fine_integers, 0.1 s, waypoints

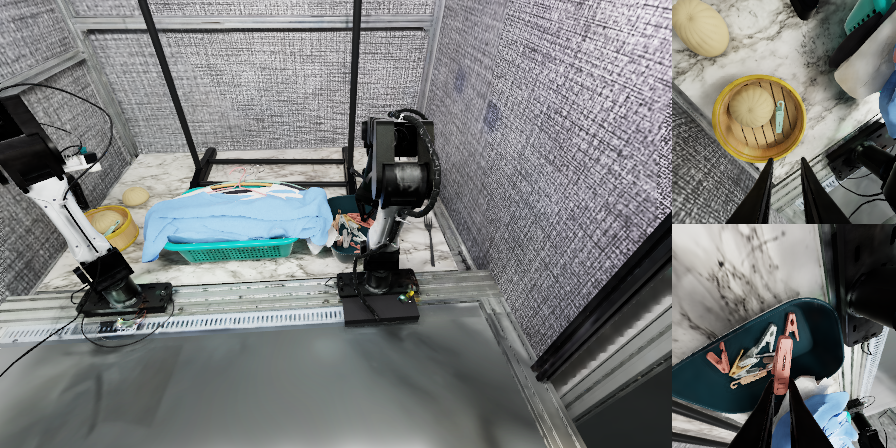R 160 -293 113, -7 15 -99, -91 39 13, 14. L 206 448 157, 12 -25 -96, -56 -82 15, 26. Camera -496 -160 669, 75 -6 -66, -8 -100 0
15966,-29288,11330,-16965,26039,2643,1416,20618,44798,15711,27945,-8351,2835,2592

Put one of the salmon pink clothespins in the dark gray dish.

19801,-31589,11330,-17029,26044,2578,0,20618,44798,15711,27938,-8369,2806,2624
